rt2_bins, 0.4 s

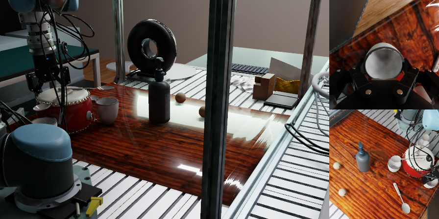R 383 358 59, 1 -10 -99, 87 -50 6, 77. Camera -516 -587 507, 81 45 -37, 49 -87 0

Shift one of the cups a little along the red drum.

0 128 128 127 128 128 128 150
